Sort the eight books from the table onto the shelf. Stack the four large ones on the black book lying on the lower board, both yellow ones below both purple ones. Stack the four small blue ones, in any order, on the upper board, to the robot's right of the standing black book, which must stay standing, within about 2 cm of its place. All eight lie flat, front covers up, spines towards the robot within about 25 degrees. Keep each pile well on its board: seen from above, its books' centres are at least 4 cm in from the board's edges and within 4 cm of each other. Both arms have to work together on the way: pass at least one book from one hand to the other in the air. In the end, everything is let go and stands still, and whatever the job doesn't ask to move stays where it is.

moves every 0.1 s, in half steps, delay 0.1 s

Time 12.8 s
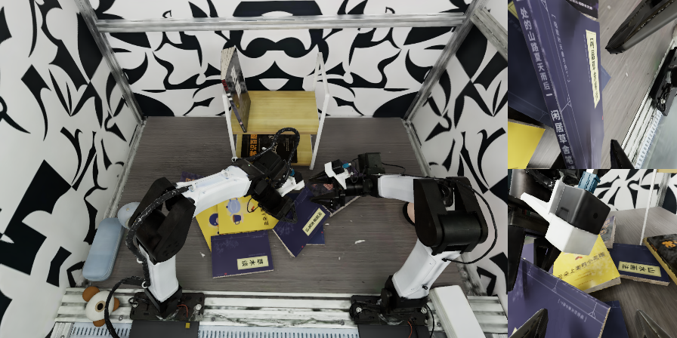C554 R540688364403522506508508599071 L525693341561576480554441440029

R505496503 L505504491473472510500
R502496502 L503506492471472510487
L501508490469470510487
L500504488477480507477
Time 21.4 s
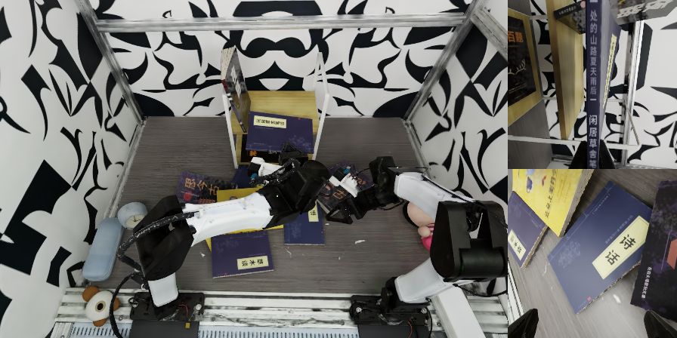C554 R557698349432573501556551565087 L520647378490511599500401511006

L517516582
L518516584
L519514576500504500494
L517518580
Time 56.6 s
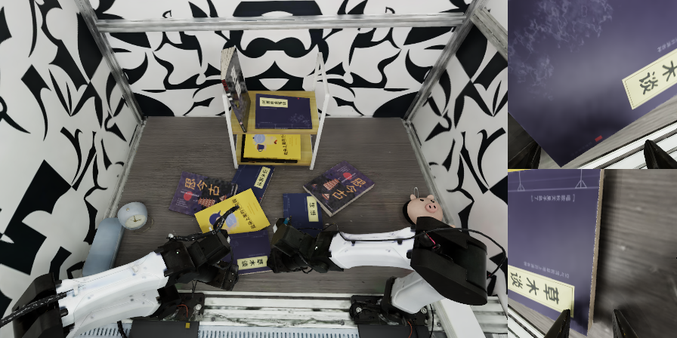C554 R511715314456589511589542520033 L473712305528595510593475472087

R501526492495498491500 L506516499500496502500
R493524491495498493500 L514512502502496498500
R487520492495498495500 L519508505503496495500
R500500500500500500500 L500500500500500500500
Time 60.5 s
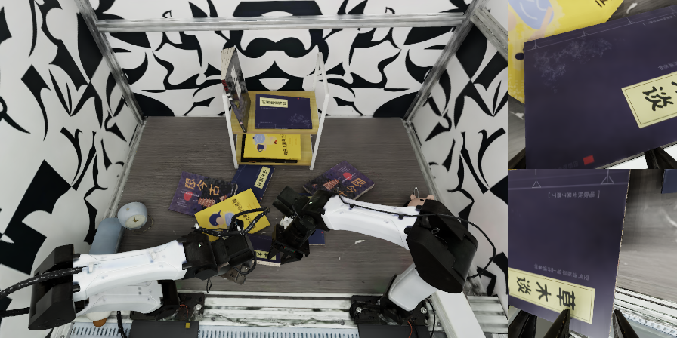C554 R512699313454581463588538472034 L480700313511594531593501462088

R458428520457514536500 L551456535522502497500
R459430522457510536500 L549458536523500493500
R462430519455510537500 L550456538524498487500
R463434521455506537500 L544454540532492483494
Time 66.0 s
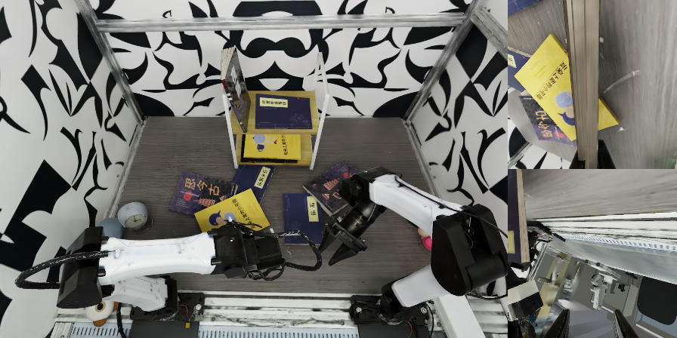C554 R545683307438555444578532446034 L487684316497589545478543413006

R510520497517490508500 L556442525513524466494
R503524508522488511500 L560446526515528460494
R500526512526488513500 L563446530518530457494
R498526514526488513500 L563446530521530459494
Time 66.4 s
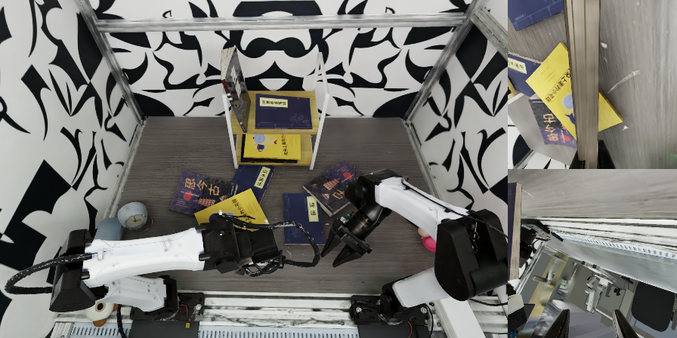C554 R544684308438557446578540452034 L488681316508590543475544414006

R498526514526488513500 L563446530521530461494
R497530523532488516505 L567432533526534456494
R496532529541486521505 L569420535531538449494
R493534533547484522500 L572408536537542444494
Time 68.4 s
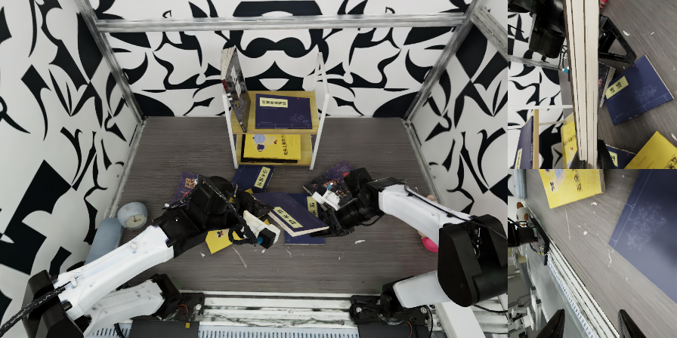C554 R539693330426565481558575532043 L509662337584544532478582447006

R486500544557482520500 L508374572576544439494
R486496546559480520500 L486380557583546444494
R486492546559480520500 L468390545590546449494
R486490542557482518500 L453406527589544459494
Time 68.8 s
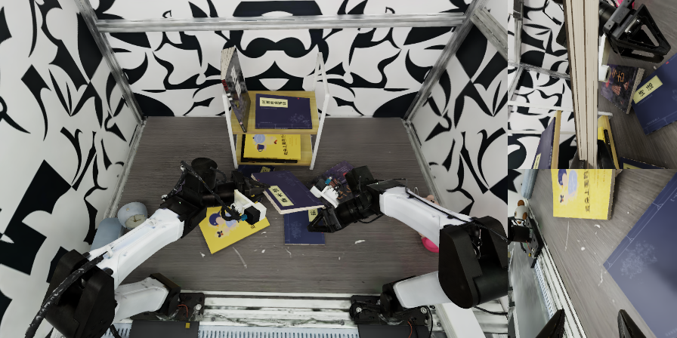C554 R538693336423563491549568555043 L505660350594522524489591459006

R487492536553484517500 L451418513588540468494
R488492530546486514500 L458428500584534476494
R491492523534488511500 L475432491574526482494
R493492521530490510505 L479442493563516487494
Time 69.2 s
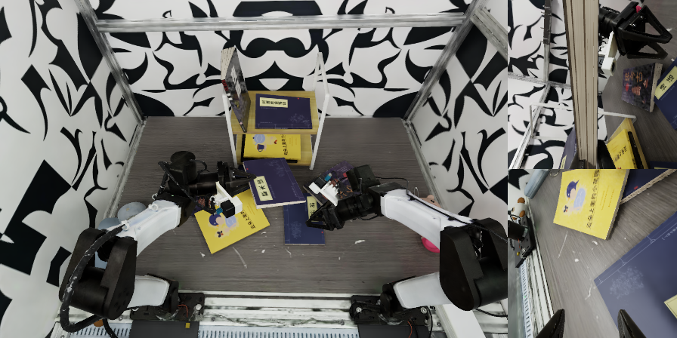C554 R537692340420560498542558570043 L497658354599507513496597476006

R492492517525490509505 L482452499555508490494
R492494517525492509500 L479460507550502493494
R492494513521492509500 L481466511546500494494
R494494513519494509500 L485466510544498494494
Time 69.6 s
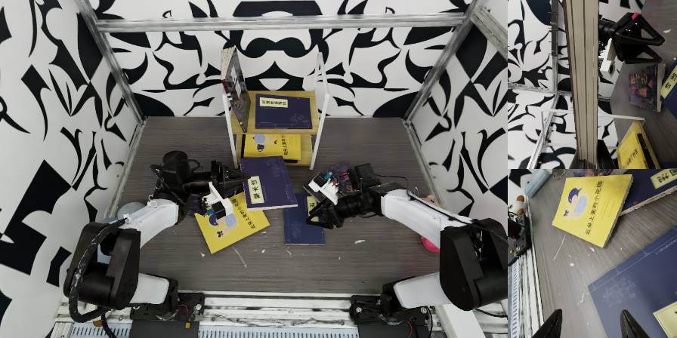C554 R536691342419559501539552576047 L493658354599504510497598482006

R493496509517494508500 L487468510542498494494
R495498509517494508500 L487468510540496496494
R495498507517494508500 L486468512540496496494
R495498507515494506500 L488468512538496497494
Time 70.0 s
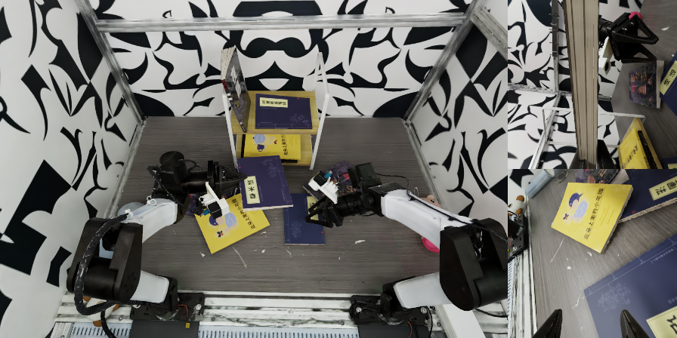C554 R536690343419558503537548580047 L491659355600504509498599484007

R495498505513496506500 L491468511538496497494
R497498505509496507500 L497466508538496497494
R496498503509498507500 L499462506538496497494
R496498501507498505500 L499462506538496497494
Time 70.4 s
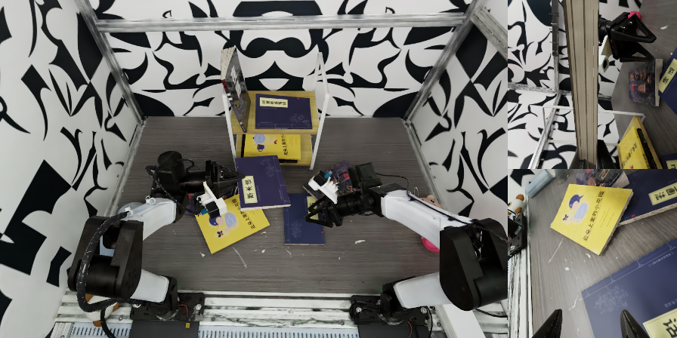C554 R536690344418557504536546581047 L490659355600503509498599484007

R496498501507498505500 L499464508538496497494
R496498503505498505500 L499464508538494497494
L499466508534494497494
L499470508530494498494
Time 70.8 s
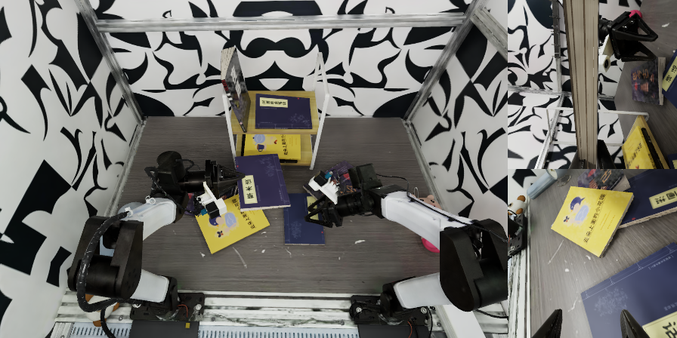C554 R535690344417556505534545583047 L490658355600502509499600490007

L499474506524496499494
L501478504518496498494
L500482502512498498494
L500484502508498499494
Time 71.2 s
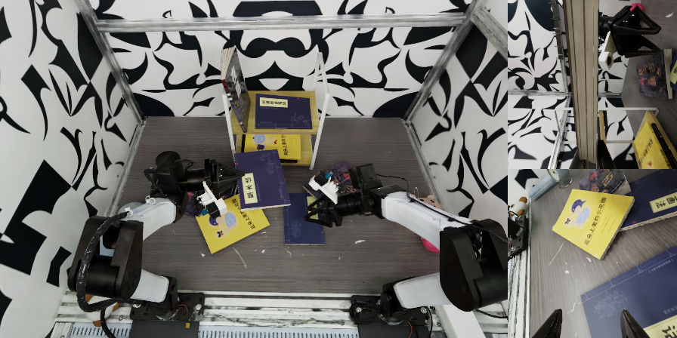C554 R535690344416555505534544583047 L490656356599501510499600499007

L500492500
hold
hold
hold
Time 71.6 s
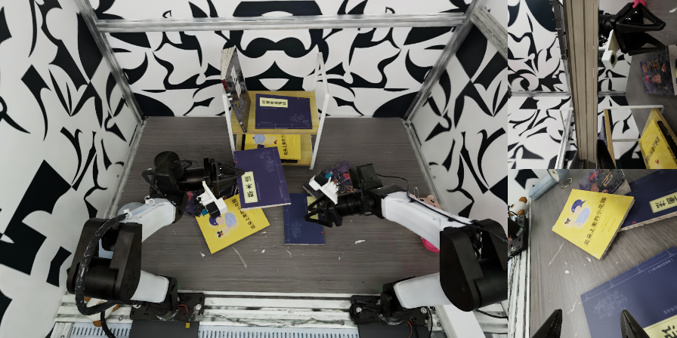C554 R535690344416555505534544583047 L490655356599500511499600501007

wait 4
R499496508514496500500
R497492519531492502500
R494484529545488504500
R493476537555486506500
R494470541560486508500
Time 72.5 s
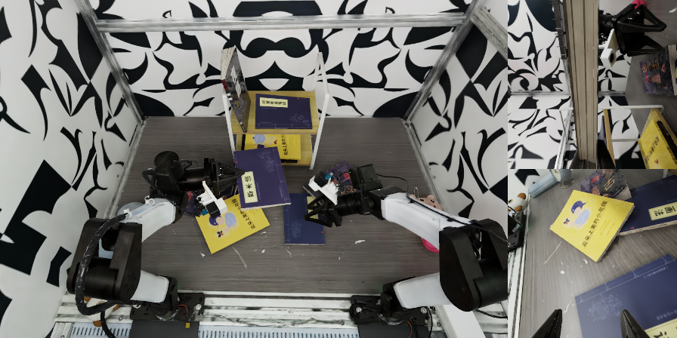C554 R535689346416553508530533590047 L490655356599501511499600501007

R493466539562486508500
R493462537564486507500
R491458538566486507500
R493454535567486505500
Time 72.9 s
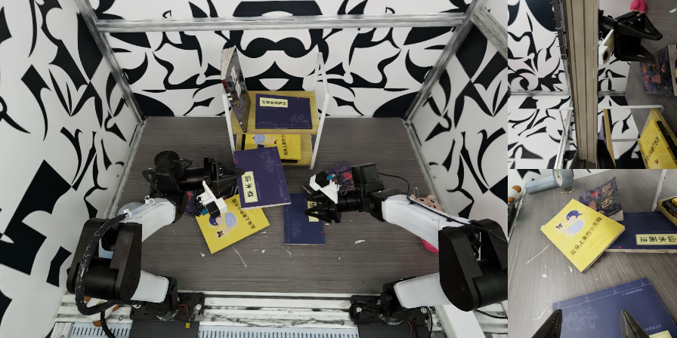C554 R534687351414548516523509597047 L490655356599501511499600500007

R493450535567486505500
R494448533567486505505
R494446531567486505505
R494446527567488505500
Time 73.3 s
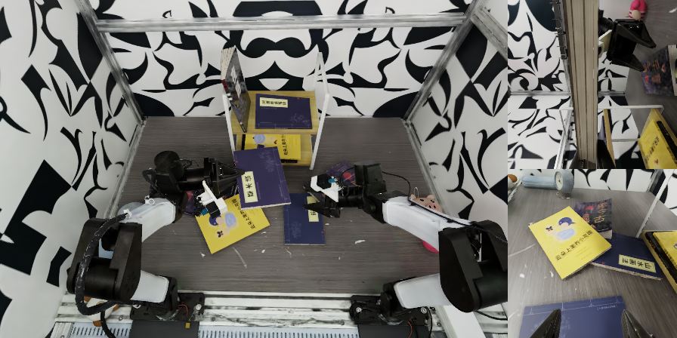C554 R534683355412541522516482597051 L490655356599501511499600500007

R496444527569488503500
R495442525569490503500
R497442525569490503500
R497442521569490501500
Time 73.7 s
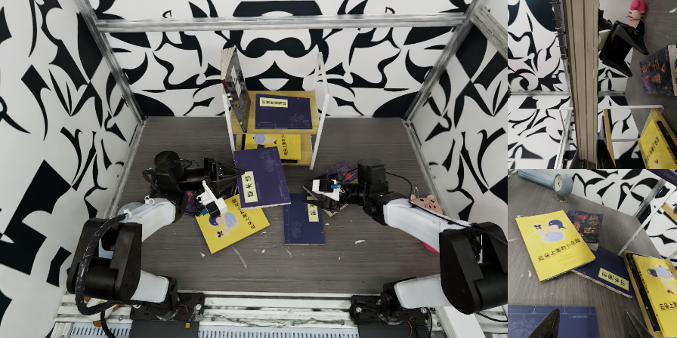C554 R533678357410533528511455589051 L490655356599501511499600500007

R499442520569492501500
R499438518569492501500
R500438516569492501500
R500438512569494501505
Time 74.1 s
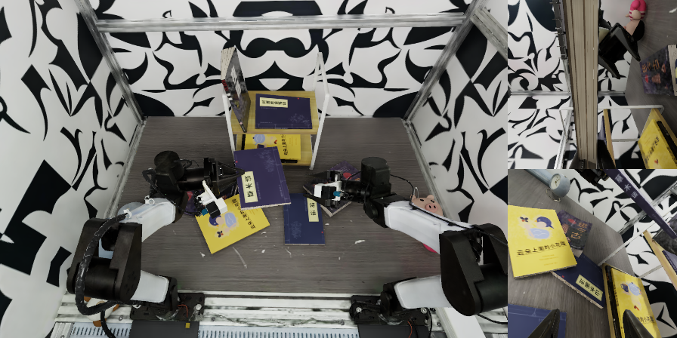C554 R533673360408525532507432573051 L490655356599501511499600500007

R501438510568494499505
R501438508568494499500
R501434508570496498500
R501436506568496499500
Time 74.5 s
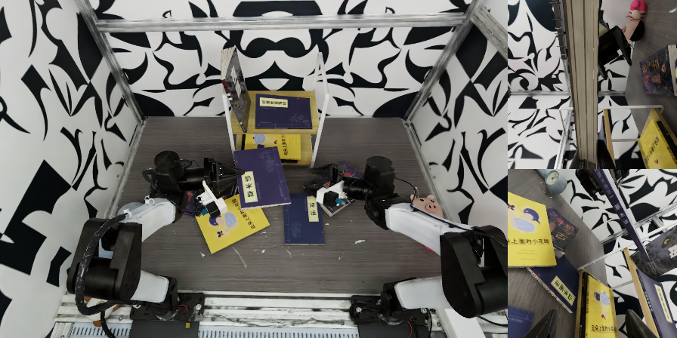C554 R533667360407516534503414551055 L490655356599501511499600500007

R500438502568496499500
R498436500568496499500
R498438498568496499500
R492438497566496499500
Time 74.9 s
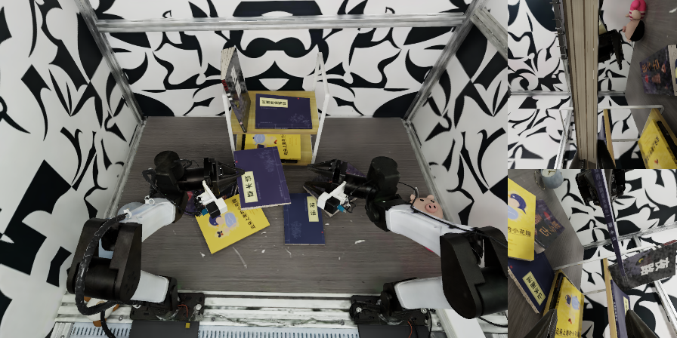C554 R533662360406508534501403525055 L490655356599501511499600500007

R487442494564494499500
R479454495547492502500
R473468498531490502500
R470480500516490502500
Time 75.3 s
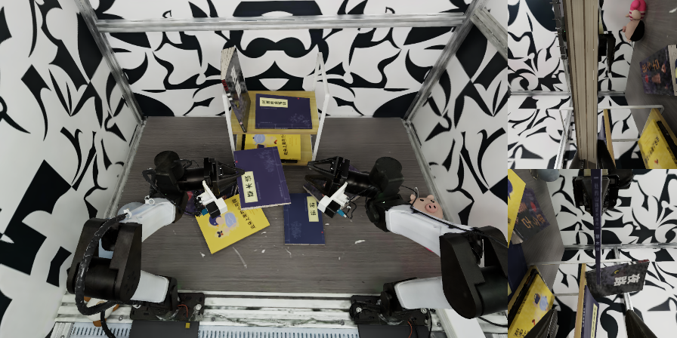C554 R531658359404501530499400503055 L490655356599501511499600500007

R472480504510492503500
R475472506510494503500
R473472508510494503500
R473474508508496503500
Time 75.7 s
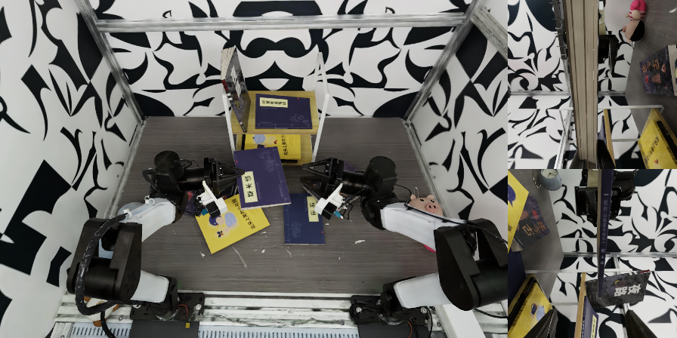C554 R528657358403501526499400501055 L490655356599501511499600500007

R477478509508496503500
R485478508506500503500
R489476510508502503500
R491474509508502503500
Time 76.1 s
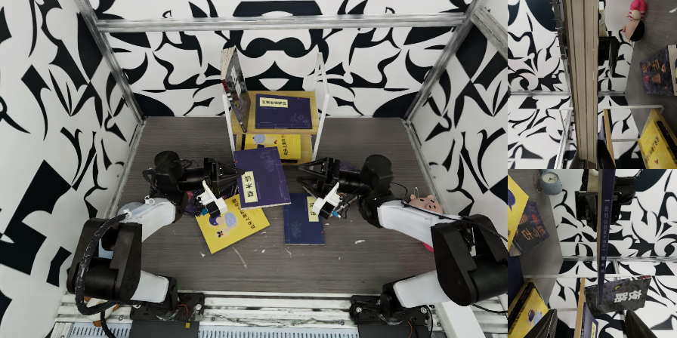C554 R527658358403502523499400502055 L490655356599501511499600500007

R491476509508502503500
R491476509508502503500
R493480509506502503500
R497488508
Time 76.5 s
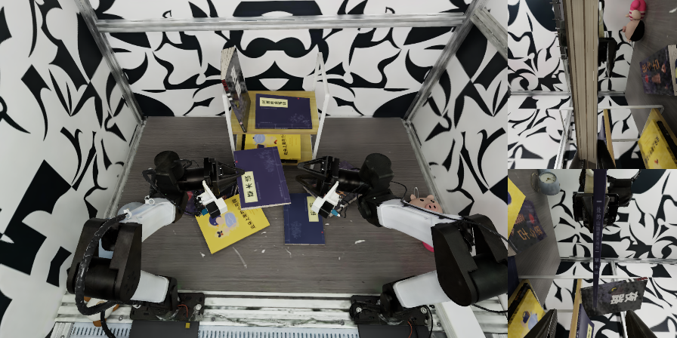C554 R526655358403500522500400498055 L490655356599501511499600500007

R499494506
R501498506
hold
hold
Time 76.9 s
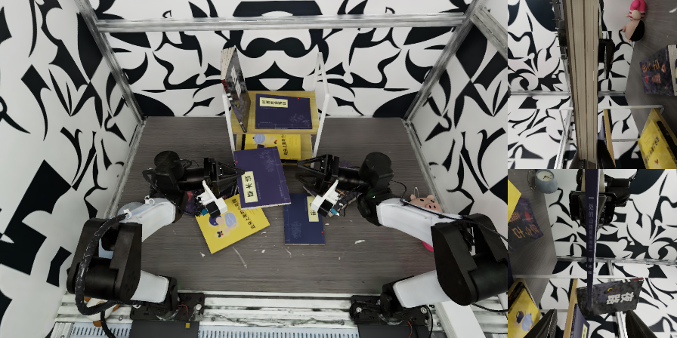C554 R525655359403499523500400497055 L490655356599501511499600500007

hold
hold
hold
R478502499500492500500
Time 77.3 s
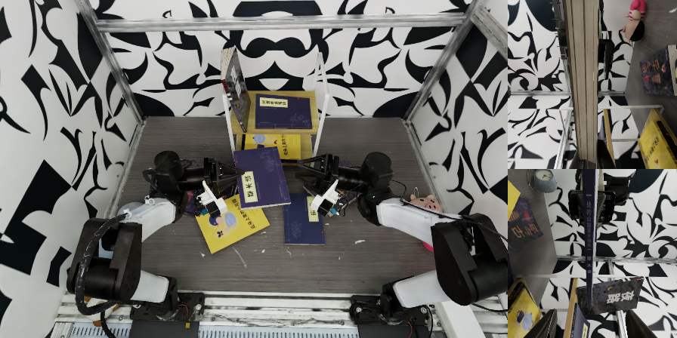C554 R525655359403499523500400498055 L490655356599501511499600500007

R457502498500484500500
R459502496500484500500
R463500493500482500500
R469498492502484500500
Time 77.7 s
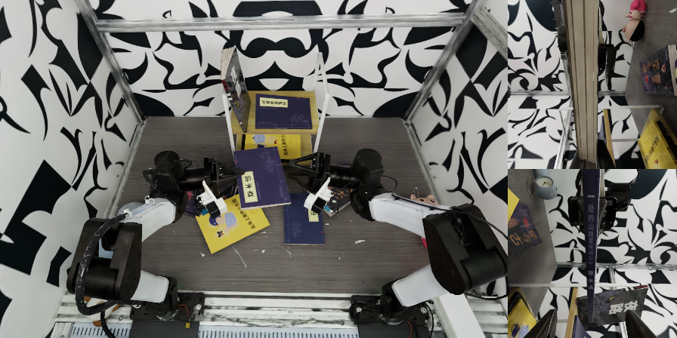C554 R520655360402499518500400499055 L490655356599501511499600500007

R464498491502482500500
R466500489500482500500
R476502487500484500500
R480504489500486500484
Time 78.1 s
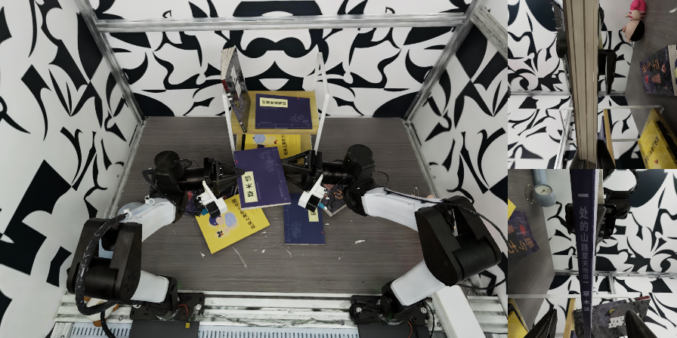C554 R514655360401499511501400498055 L490655356599501511499600500007

R482502488500488500484
R482502488500488500491
R480500489500488500500
R486502490500490500500
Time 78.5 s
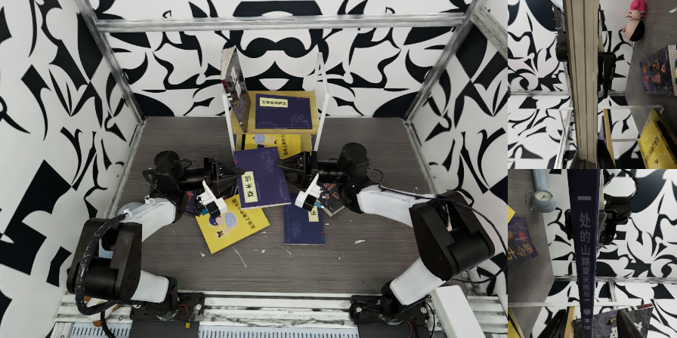C554 R511655360400499507501400498040 L490655356599501511499600500007

R491502491500490498477
R495504491500492498477
R495504491500492498470
R497508490498492498481
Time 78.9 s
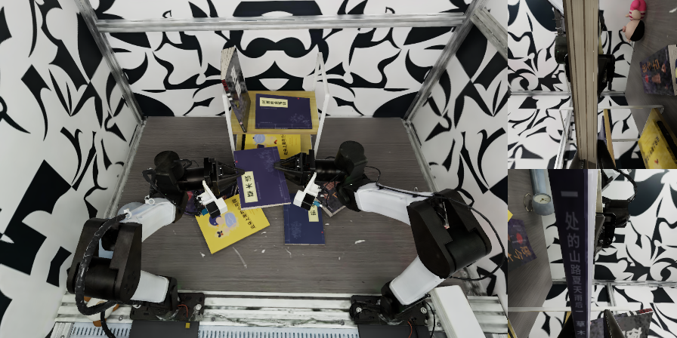C554 R510655360400499506501400499006 L490654356599500511500600502007

R497502490502494500494 L500504498
R496500488502494500495 L500504498
R496500488502494500495 L500504498
R496500488502494500495 L500504498
R499500490502494500495
R497500490502494500495
R497500490502494500495 L500504498
R499500490502494500495
R499500490500494500495
R499500490500494500495
R499500490
R499500490
R499498490
R499498492
R499496492
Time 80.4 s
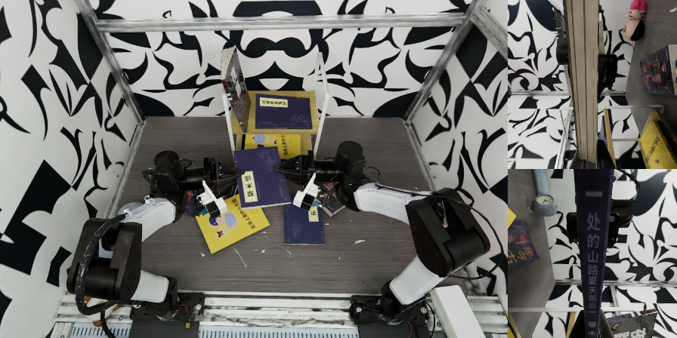C554 R510656360400500505500400499006 L490655356599500511499600501006

R499496492
R499496492
R499496492
R499496494 L500500500500500500524
R499496494 L500500500500500500524
L498500502500498500539
R508498531500518500495 L494500501500496500522
R510498543500524500495 L472500500500488500511
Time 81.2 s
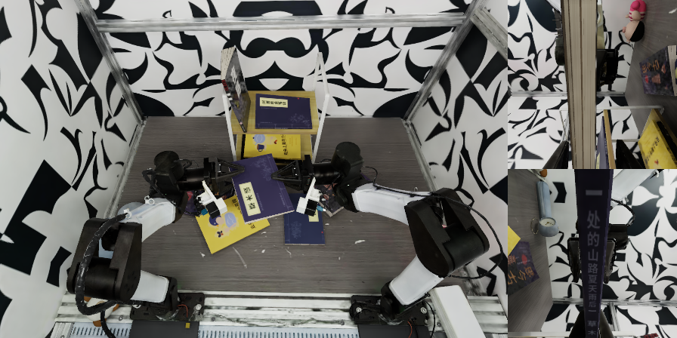C554 R509655353400499491501400499006 L490655356599501510499600501049

R508498541500524500495 L449500499498478500500
R507498539500522500495 L425498498498468500500
R505500534500520500495 L415496498498464498500
R503500524500516500495 L437498499498474498500
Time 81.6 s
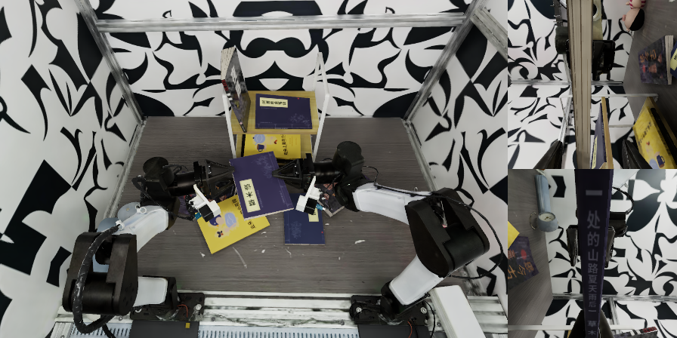C554 R510655356400499497501400498006 L480655355597501524499600500049

R500500516500510500495 L462504505485482496500
R499500508 L484506512473490496500
L488508514467490493500
L488506514467490493500
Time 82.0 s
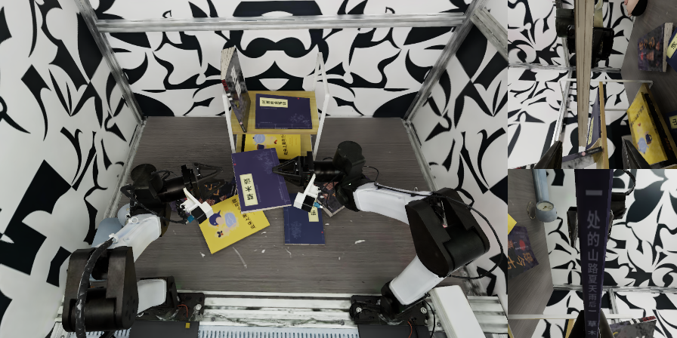C554 R509655358400499502501400498006 L476657356595502531501600490049

L488502516469490492500
L488500516471490494500
L484500518465488493500
L483498521458486490500
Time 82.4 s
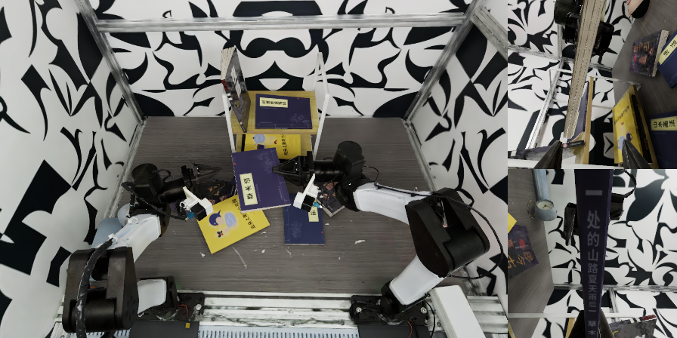C554 R509655358400499502501400498006 L475660357594505534505596473049

L481498521452484488500
L481500521450484487500
L480502519448482487500
L480504517448482487500
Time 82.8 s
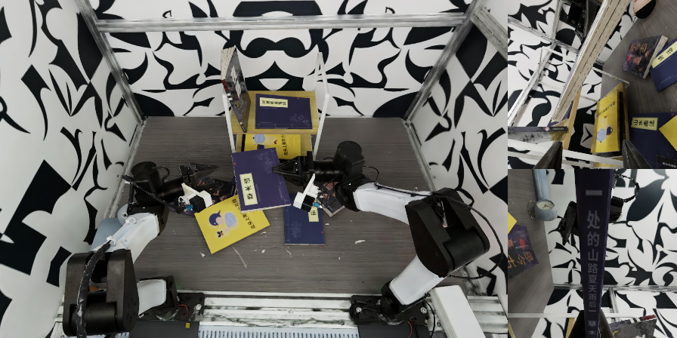C554 R509655358400499502501400498006 L473662360591509540512586451049

L480504515448482487505
L480504513448482487505
L479504511448482487500
L481504509448482487500
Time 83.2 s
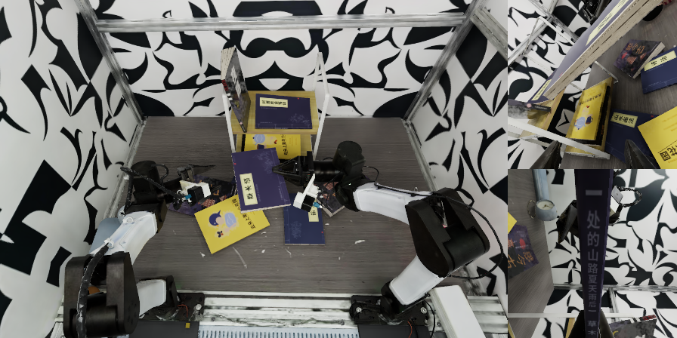C554 R509655358400499502501400498006 L470665361588516544522569431053

L480504505448480487500
L482506502448480487500
L482504500452482487500
L482502502456482488500
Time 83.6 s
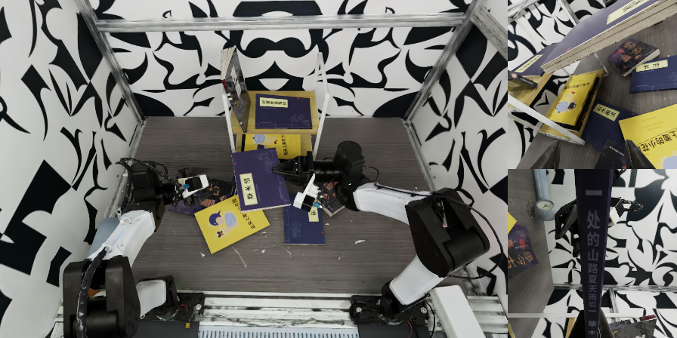C554 R509655358400499502501400498006 L468668360586523546532547417053

L484498502464486491500
R500502502498502500495 L486496502466486491500
R501502506498504500495 L486494500468486490500
R501504508496506499495 L486492500471486492500
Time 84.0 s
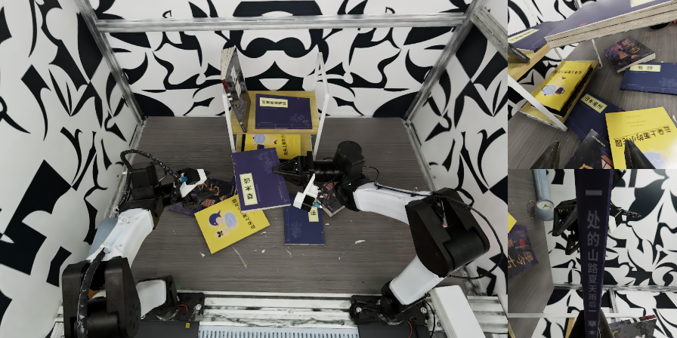C554 R509655358400499502501400498006 L467671360583530547539527412053

R501504506 L490486501481490495500
R501504504 L493482505494494497500
R501502504 L495480505
R503500504 L495478507
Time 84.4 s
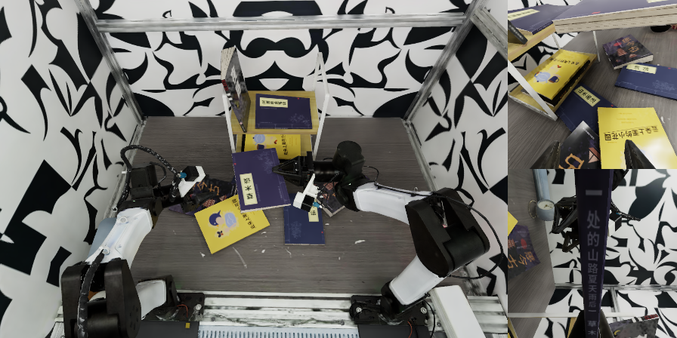C554 R509656359400500503500400499006 L466672359582533547543517412053

L495478507
L495478507506498499500
L497478506506500499500
L499482506
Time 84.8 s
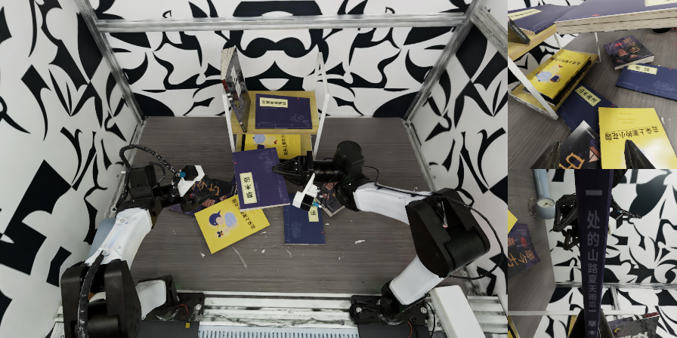C554 R510655359400500504500400500006 L465671360582532548544518412053

L501490504
hold
hold
hold
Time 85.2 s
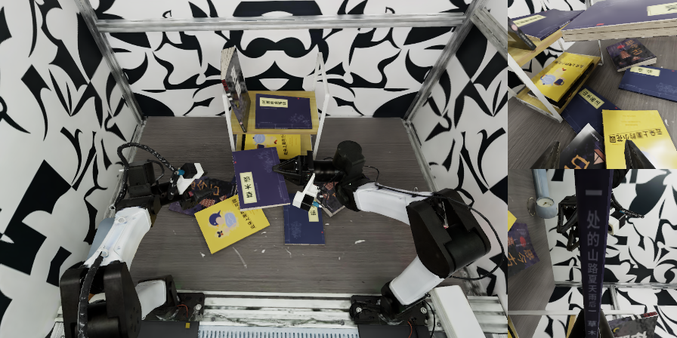C554 R510655359400500504500400499006 L465670360582532548544519412054

hold
hold
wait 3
R489496510494512499495 L497508494485494496505
R481490521490524497495 L493514491469488494505
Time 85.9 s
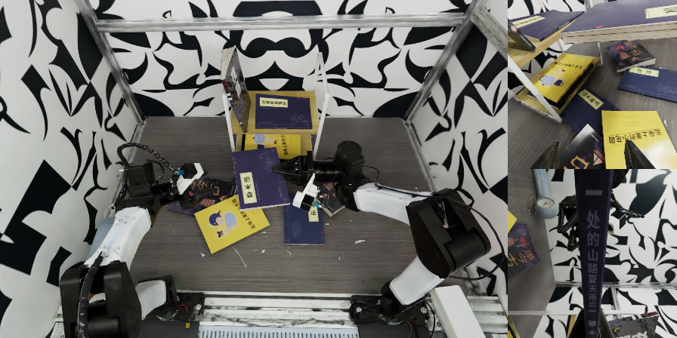C554 R510655359400500505500400500006 L465670360582531548544518412055

R477484525488532498495 L492518489465484493500
R474482520488532498495 L493516491465484495500
R477482521487532496495 L493518493469484496500
R479484523487532496495 L493516493469484498500
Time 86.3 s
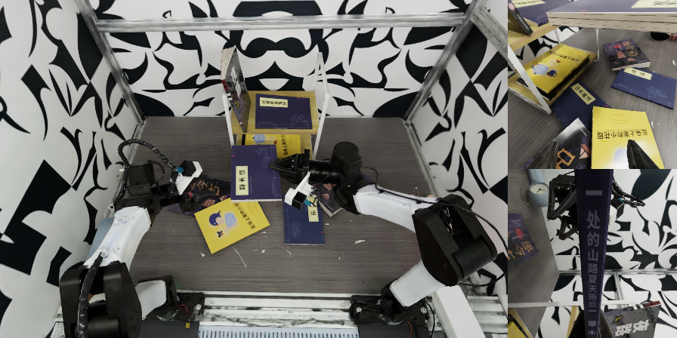C554 R506653362402503521498400507006 L465672358581536546550499413058

R479478521487538496495 L493520491463480497500
R476466519487546496495 L494524487457478496500
R484454514489550495495 L498528482451476497500
R492448515491554495495 L501532480449474497500
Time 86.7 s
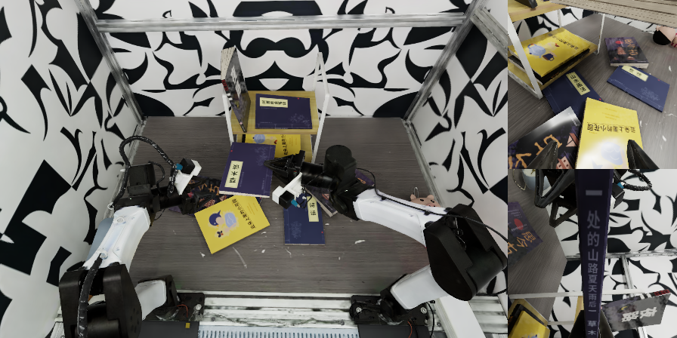C554 R503651361407509536496401515006 L464675357579542546556483419058

R506450517493558495495 L503534477447472499500
R515454518493560495495 L505536475447472499500
R523462519495560495495 L504540473448470501500
R529462520497560496495 L502542473446468501500
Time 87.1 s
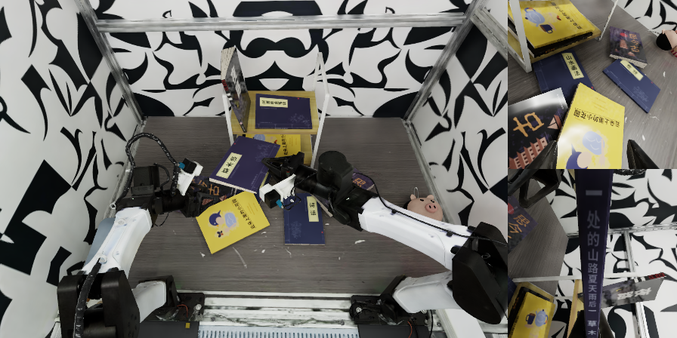C554 R503647360420515558496402520006 L466678354575551542563463432058

R535464521500560498495 L502544469446466503500
R540464523502560498495 L500548468446466503500
R544462524504560499495 L499550464446464505500
R546460524506560501495 L497554462447462507500
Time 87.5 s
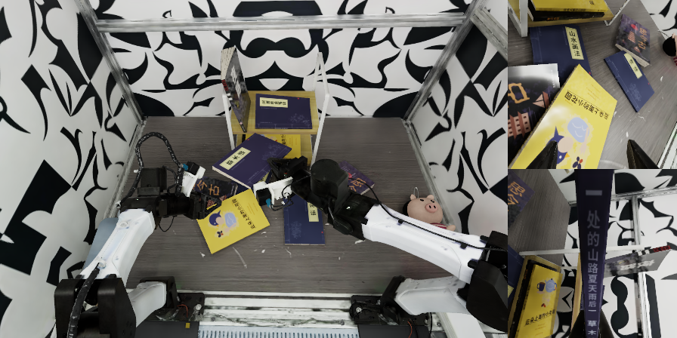C554 R508647361439521576496403524006 L467682350570560538571448452058

R546464524510560501495 L494556458447462507500
R544466524510558501495 L490558457447460509500
R544468524512558500495 L488558455447458511500
R542474524512558500495 L487558453449458513500
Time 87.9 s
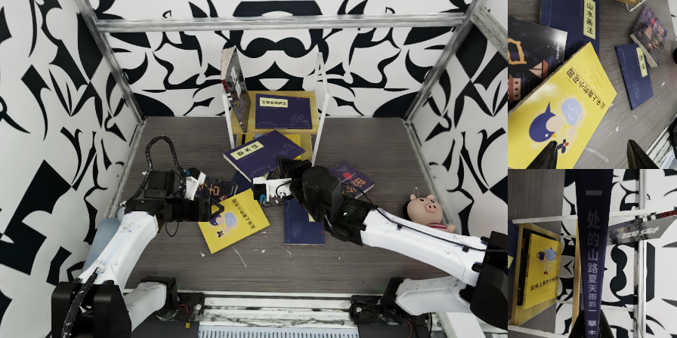C554 R514646363462521590498403522006 L468688345564570533577440478058

R539484519512558500495 L483556452452456515500
R538492515514558498495 L479556450452454517500
R537488507514558498495 L475554451454452518500
R533480502516554500495 L473552453458454520500
